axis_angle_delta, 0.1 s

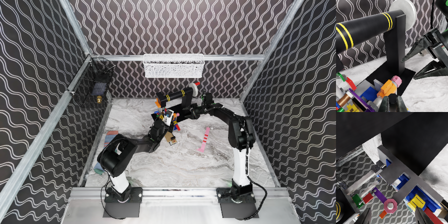R 496 -59 122, 24 81 -53, -61 -30 -74, 52. L 411 41 178, 87 -46 -16, -47 -88 -7, 10. Camera -125 62 900, 63 0 -78, 0 -100 0

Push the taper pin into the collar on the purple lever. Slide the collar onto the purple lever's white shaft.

right position: 0.3 -0.3 0.5; rotation: -0.07 -0.50 -0.87 0.5; gripper: 5.2
left position: 2.8 0.2 1.3; rotation: -0.04 -0.07 1.00 16.5; gripper: 0.0
